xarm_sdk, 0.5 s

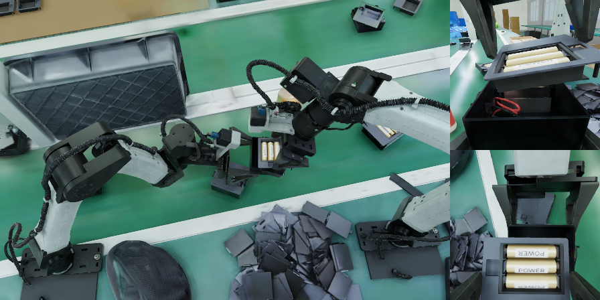R 173 -118 191, -7 49 -87, 98 -11 -15, 82. L 189 -75 119, -15 -99 -1, -99 15 1, 83. Camera -148 7 884, 43 -1 -90, -7 -100 -2
right.set_servo_cartesian([172.9, -117.9, 191.3, -170.3, -28.3, 78.7])
right.set_gripper_position(740)
left.set_servo_cartesian([189.4, -74.8, 118.5, 128.8, -89.2, -47.4])
left.set_gripper_position(749)

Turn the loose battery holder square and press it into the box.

right.set_servo_cartesian([181.1, -113.0, 184.9, -170.4, -27.9, 78.6])
right.set_gripper_position(631)
left.set_gripper_position(545)
